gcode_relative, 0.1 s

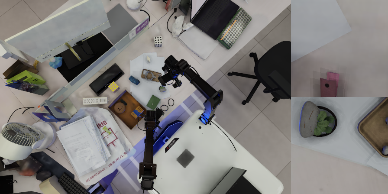R 374 -312 140, 5 16 -99, 97 -26 0, 87. L 269 -38 15, 5 -20 -98, -100 -8 -3, 34. Camera 307 0 1279, 9 -10 -99, -73 -69 0

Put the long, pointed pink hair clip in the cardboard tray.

T1 G91 G1 X0.0 Y0.0 Z0.0 A0.0 B0.0 C0.0 S87.8
T2 G91 G1 X0.0 Y0.0 Z0.0 A0.0 B0.0 C0.0 S25.8
